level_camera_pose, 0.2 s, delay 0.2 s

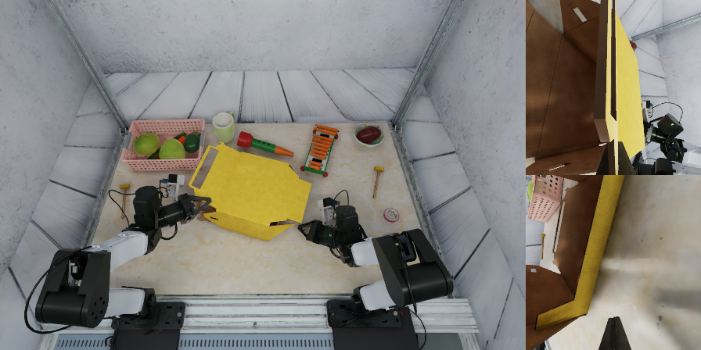R 111 911 397, -70 53 47, 64 77 9, 0. L -184 808 442, 81 28 52, 40 -90 -13, 2. Camera 950, -1 83 55, 100 2 0
R528728349430553547564577509000 L454702361581528552540410487002

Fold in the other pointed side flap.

R525728356416537539537593491000 L454702361581528552541410486000
